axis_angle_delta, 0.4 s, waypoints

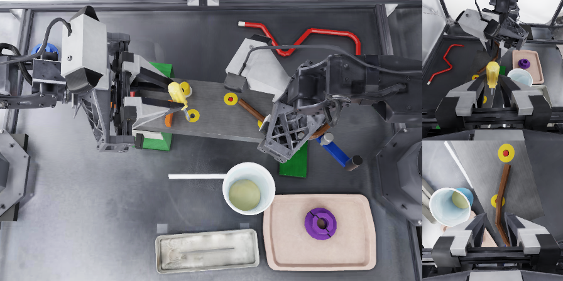R 57 -127 196, 8 18 -98, 89 -46 -1, 28. L 53 30 317, 10 -88 -46, -99 -10 -2, 17. Camera -151 -22 794, 29 1 -96, 0 -100 -1

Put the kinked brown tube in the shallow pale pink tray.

right position: 0.2 -0.2 -1.7; rotation: -0.87 0.07 -0.49 1.0; gripper: 2.8
left position: 0.0 0.0 0.0; gripper: 0.0
